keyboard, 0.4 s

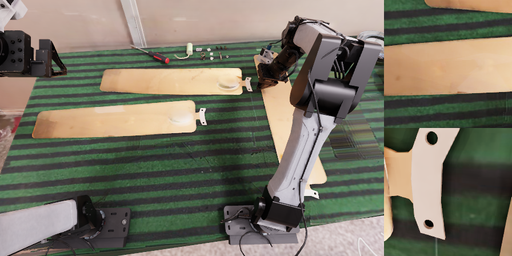R 265 546 462, -24 97 5, 97 24 5, 0. L -310 278 275, -1 90 43, 100 0 1, 95. Camera 587, 1 89 46, 100 -1 0

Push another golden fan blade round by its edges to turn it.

R> f1 s1
